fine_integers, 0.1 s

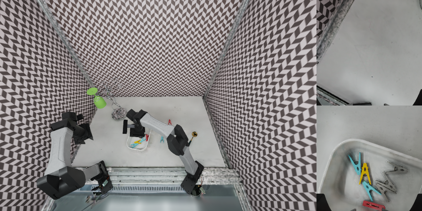R 249 50 110, -5 32 -95, 99 14 -1, 40. L 175 388 177, 26 15 -96, 50 -87 0, 49. Camera -113 -88 881, 64 2 -77, 0 -100 -2
24917,4969,10991,-18820,-21720,-3021,3959,17500,38788,17690,-29313,-7789,-4408,4871

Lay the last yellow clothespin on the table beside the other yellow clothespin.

23956,6434,9911,-17562,-22478,-3167,4006,17523,38779,17664,-29329,-7781,-4431,4836
